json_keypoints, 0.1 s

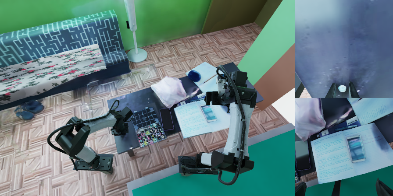R 277 -349 310, 47 1 -88, 2 -100 0, 92. L 184 166 13, -1 0 -100, 16 -99 0, 15. Camera -142 -20 993, 52 2 -85, 3 -100 -1
{"right": {"points": [221.1, -350.2, 416.3, 276.5, -293.0, 310.6, 278.4, -404.8, 310.2]}, "left": {"points": [185.2, 165.9, 133.4, 186.4, 148.3, 13.4, 180.8, 183.3, 13.4]}}

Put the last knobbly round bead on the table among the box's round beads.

{"right": {"points": [221.2, -350.0, 416.5, 276.5, -292.8, 310.7, 278.6, -404.6, 310.5]}, "left": {"points": [184.2, 164.8, 131.3, 184.1, 151.4, 11.2, 179.3, 180.3, 11.6]}}
